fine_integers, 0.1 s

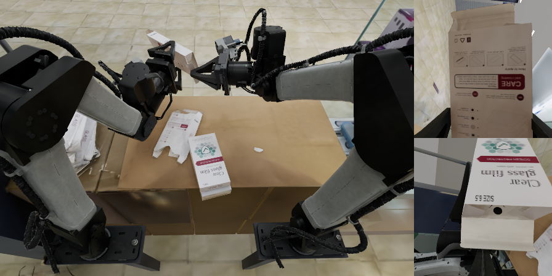R 357 9 218, 21 96 -15, 21 -20 -96, 0. L 446 69 204, 94 -33 12, -9 11 99, 81. Camera -85 -5 555, 58 -3 -82, -2 -100 2
35707,852,21782,-17345,-228,-3425,0,44595,6869,20416,12136,9215,9387,8092

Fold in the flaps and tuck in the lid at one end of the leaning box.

36252,52,21614,-17356,-34,-3591,0,44575,6871,20703,12077,9127,9391,7822
